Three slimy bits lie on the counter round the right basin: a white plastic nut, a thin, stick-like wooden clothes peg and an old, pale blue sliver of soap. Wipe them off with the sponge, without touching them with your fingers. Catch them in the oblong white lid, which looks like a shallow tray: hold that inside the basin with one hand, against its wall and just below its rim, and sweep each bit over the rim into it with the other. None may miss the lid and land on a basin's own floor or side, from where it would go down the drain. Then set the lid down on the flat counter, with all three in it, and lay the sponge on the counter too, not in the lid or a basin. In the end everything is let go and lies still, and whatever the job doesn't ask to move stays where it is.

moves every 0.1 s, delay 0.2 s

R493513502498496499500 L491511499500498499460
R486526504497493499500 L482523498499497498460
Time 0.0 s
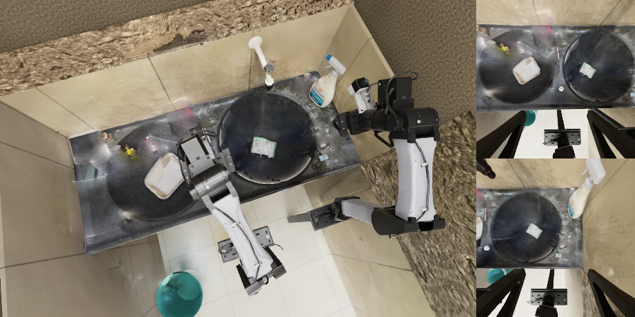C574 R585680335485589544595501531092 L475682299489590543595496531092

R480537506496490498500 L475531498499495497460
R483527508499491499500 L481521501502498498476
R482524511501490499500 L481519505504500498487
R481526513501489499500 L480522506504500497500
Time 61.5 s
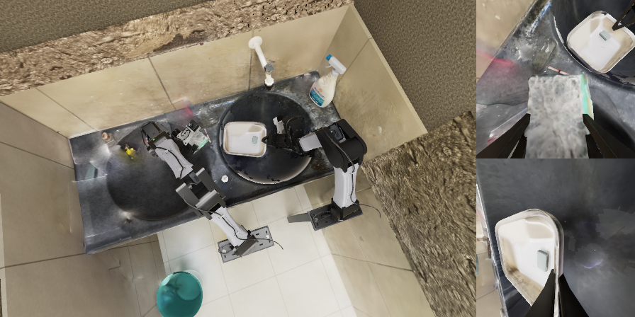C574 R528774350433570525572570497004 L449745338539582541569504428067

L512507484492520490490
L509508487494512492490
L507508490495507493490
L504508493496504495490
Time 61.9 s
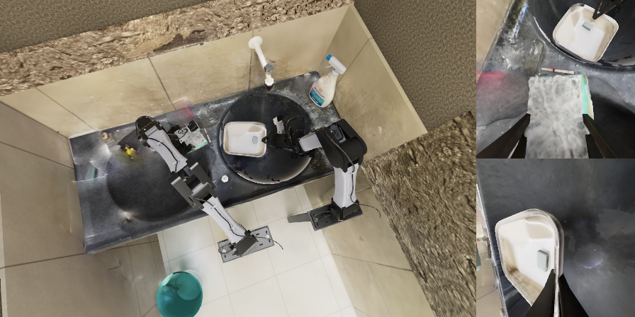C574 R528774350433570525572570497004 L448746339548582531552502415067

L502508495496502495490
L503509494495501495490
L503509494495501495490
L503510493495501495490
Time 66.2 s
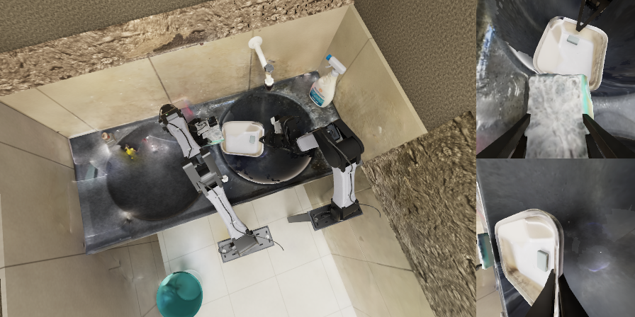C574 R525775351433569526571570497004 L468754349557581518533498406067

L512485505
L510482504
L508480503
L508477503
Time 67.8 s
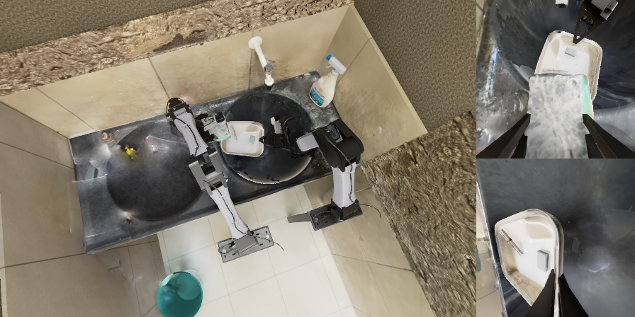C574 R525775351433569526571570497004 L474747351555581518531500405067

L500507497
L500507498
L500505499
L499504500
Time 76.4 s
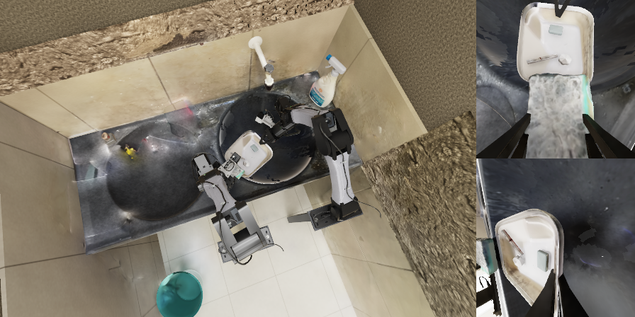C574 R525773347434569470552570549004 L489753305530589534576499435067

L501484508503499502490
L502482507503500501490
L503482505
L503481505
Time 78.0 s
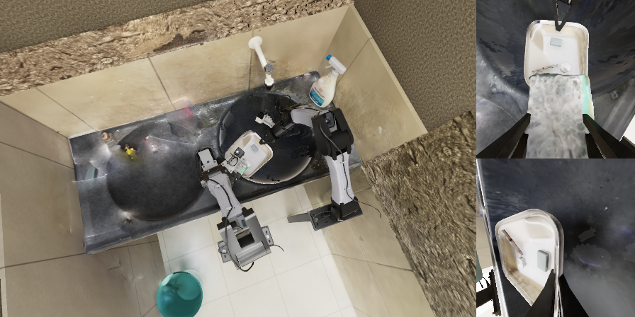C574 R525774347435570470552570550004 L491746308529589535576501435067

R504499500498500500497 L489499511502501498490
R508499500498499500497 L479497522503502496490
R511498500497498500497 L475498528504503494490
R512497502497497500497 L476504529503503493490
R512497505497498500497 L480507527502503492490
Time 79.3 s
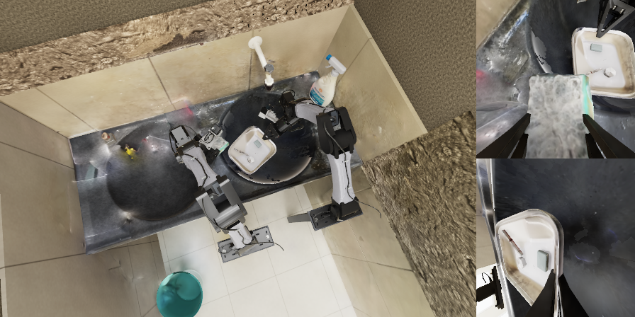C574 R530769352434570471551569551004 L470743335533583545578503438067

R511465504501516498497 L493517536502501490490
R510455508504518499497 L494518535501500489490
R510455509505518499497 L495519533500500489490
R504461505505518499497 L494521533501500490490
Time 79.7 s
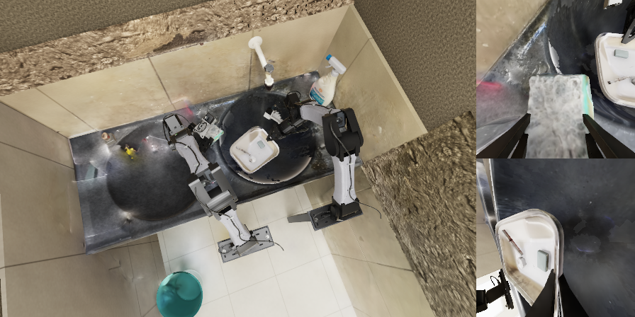C574 R533763348434571476560569540004 L464744349536580549578503437067

R499468500504518499497 L494523533501501491490
R496473496504517498497 L494523531501501492490
R486476493505515499497 L497527524500501493490
R476478488506513500497 L501530517499502493490
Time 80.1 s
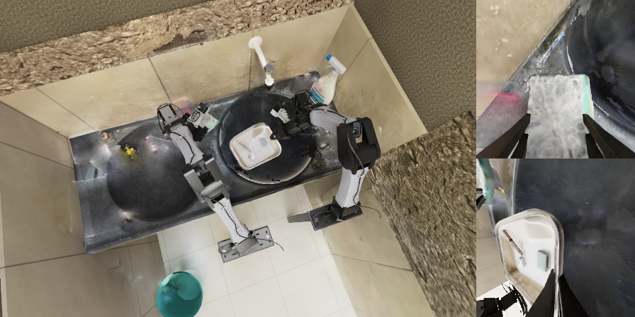C574 R535753344433573488568567530004 L458746361537577552578504438067

R475482489506511501497 L505531512498502493490
R474487488505511501497 L507529507498502493490
R473489490505511501497 L510526501498502494490
R472491487505511501497 L511523499498502494490
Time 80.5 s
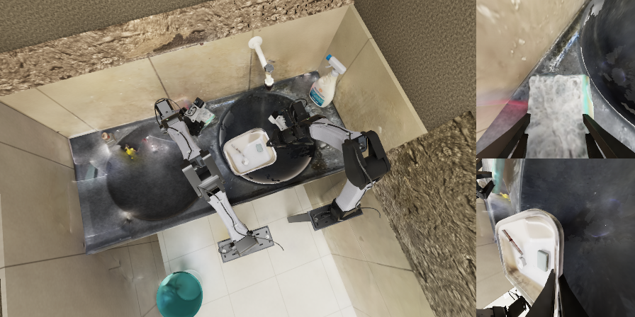C574 R529749334434575493572565525004 L455750366538576553579504438067

R470490485506510501497 L510522499499502494490
R470489485506510501497 L511522499498502494490
R469488487507511501497 L511522498498502494490
R468488487507511502497 L511522498498502494490
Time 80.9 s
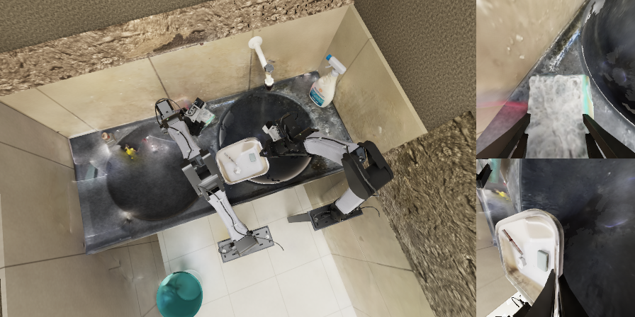C574 R521750322437577495575563520004 L455751366538576553579504438067

R468489486507510502497 L511522498498502494490
R468489487507510503497 L510522498498502494490
R467489487508507503497 L509520498498501495490
R468489488509505504497 L506515498499501496490
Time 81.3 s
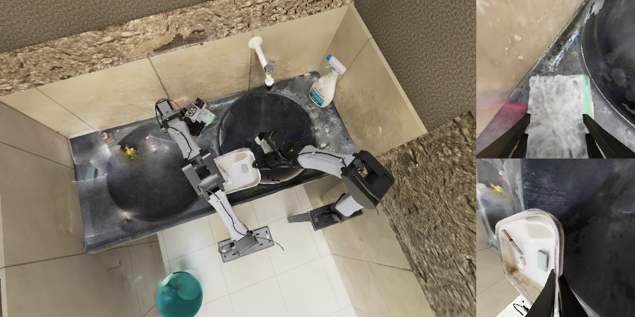C574 R513750311440580497578560518004 L456752366540576552578502438067

R471488492509504505497 L503506499
R476488499509504506497
R481494504508504505497
R483499508507503504497 L499502500
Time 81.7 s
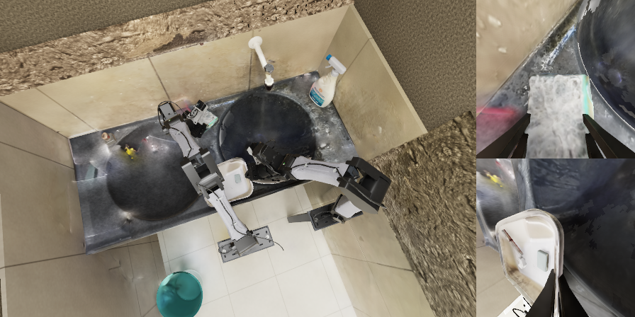C574 R506750301441581498579558520004 L458756366543575551578498437067

R484502508507502504497
R486505508506502503497
R487507508505502502497
R490507509505502502497
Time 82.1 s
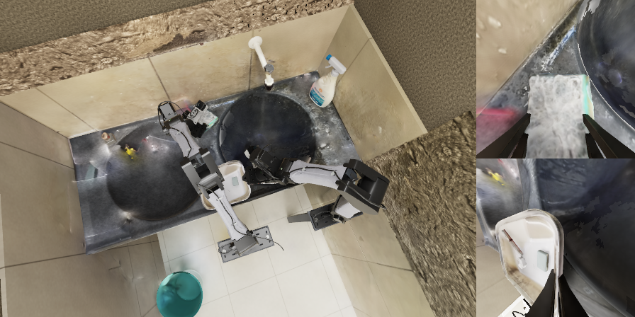C574 R504751299441581499579558521004 L458756366543574551578499437067

R491507510505502502497
R492507511505502502497
R493508511504502502497
R493506510504502502497
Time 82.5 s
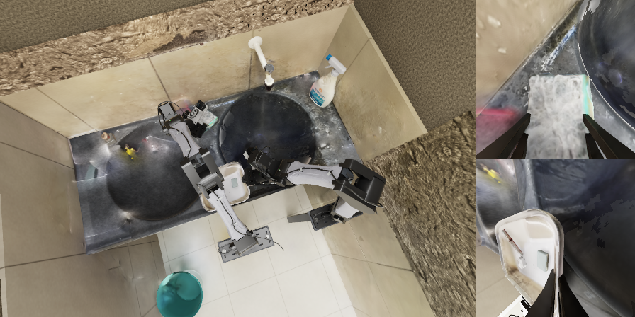C574 R504753299442582499580557521004 L458756366543574551578499437067

R492503510504502503497
R491501511505502503497
R491501511505502503497
R491501511505502503497
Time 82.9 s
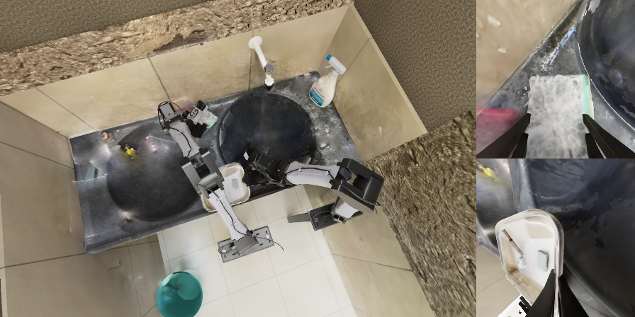C574 R504754299443582499580556521004 L458756366543574551578499437067

R491501511505502503497
R492500510504502503497
R494499508503502503497
R496499505
R497498503
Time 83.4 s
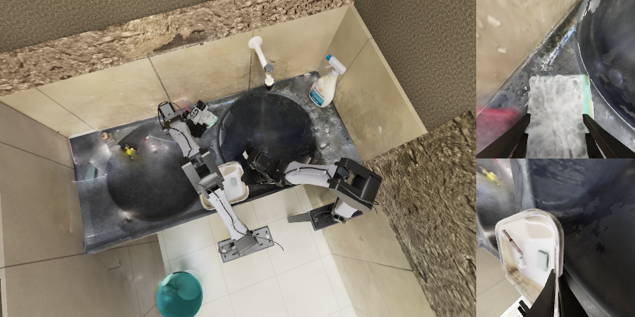C574 R503755301442581502579557522004 L458756366543574551578499437067

hold
hold
hold
hold
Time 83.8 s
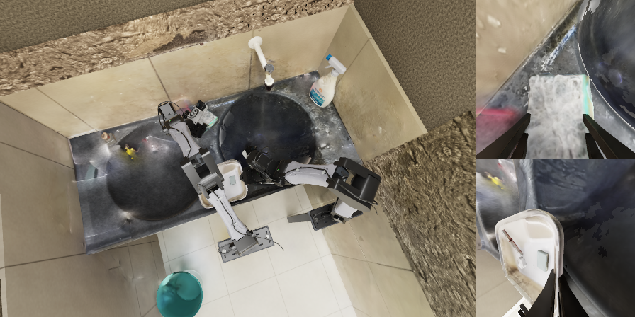C574 R502755301440580503579558522004 L458756366543574551578499437067

R501499500500499500529 L500500500499500500526
R501497500500499499529 L500500499499500500526
R502496499500499499520 L499500499499500500517
R503494499 L499497499
R507487499 L497490498
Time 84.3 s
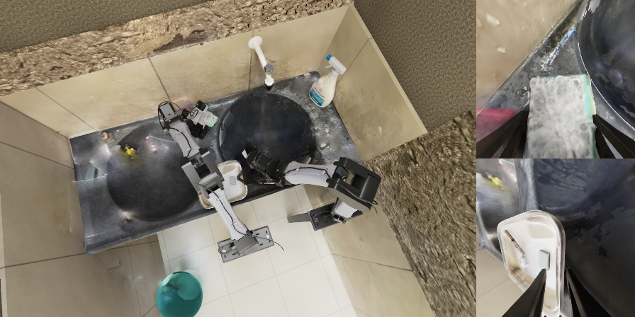C574 R502754301440580503579558522031 L458756366543574551578498437091

R511480499 L496483497
R518468497 L493470494
R524458497 L490458492
R532451497 L486442489502500502500
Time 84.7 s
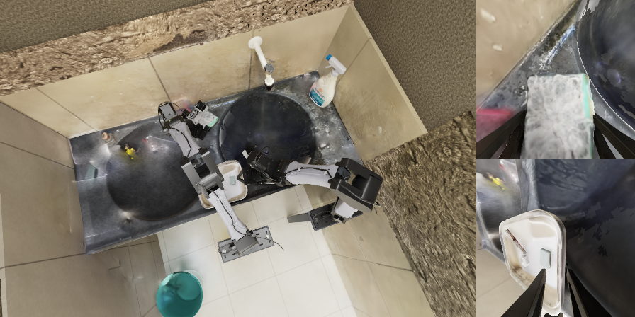C574 R502751301440580504578558522031 L459756365544575550578496437091

R538450495498498496500 L483431485503500503500
R531465493497497496500 L488437488504501503500
R520480491497496496500 L493446493505501503500
R512493490497496496500 L499457497505502503500
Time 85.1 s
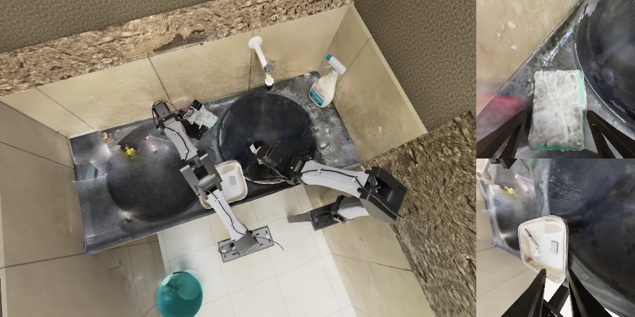C574 R510736303438578508578559521031 L454748362544576548579494438091

R508496491497496496500 L501465499505502503500
R505494493498496498500 L500466500505502503500
R504493493498496499500 L499466501506502503500
R503492495499497499500 L499467502506501503500
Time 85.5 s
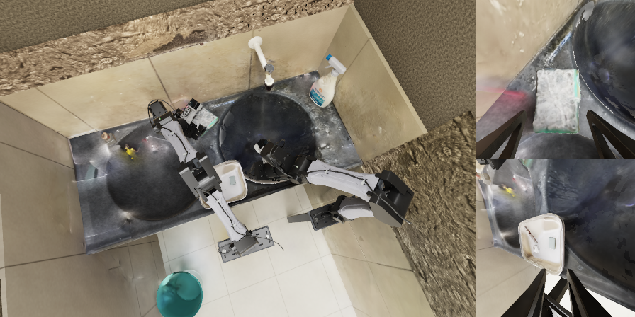C574 R512736302441580506579557520031 L454746361544576548578493438091

R502493497 L498474502505501503500
R501494498 L499485502503500501500
R501498499 L499498501
L500507499
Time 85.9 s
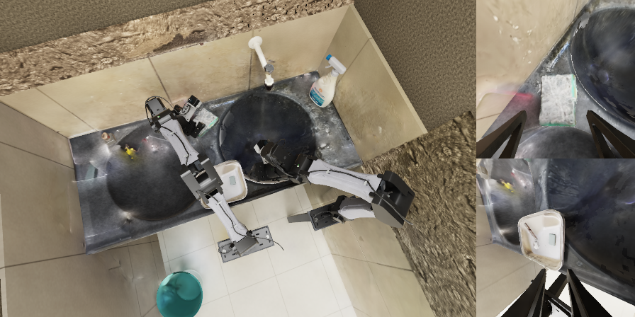C574 R513734301441581503579557522031 L454736361542575552577500437091

L500508499
L500507499
L500507499
L500507499
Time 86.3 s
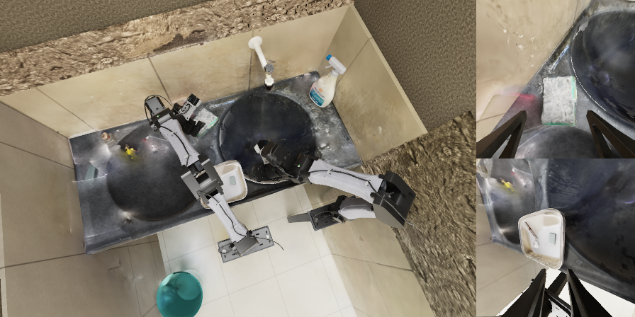C574 R513734300441581503579557522031 L454736361542574552578500437091

L500507499
L500507499
L500507499
L500507499
L501507499
L501507499
L501506499
L501506500
L501505500
L501505500
L501504500
L500503500
hold
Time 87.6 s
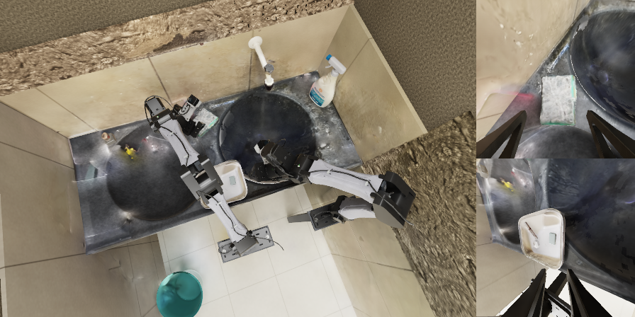C574 R513734300441581503579557522031 L454737361543575551578499437091

hold
hold
hold
hold
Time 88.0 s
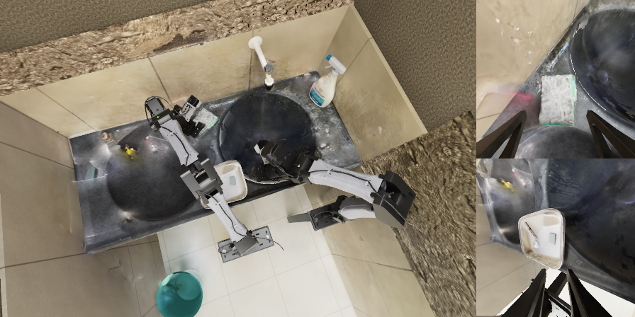C574 R513734300441581503579557522031 L454738361543575551578498437091

done
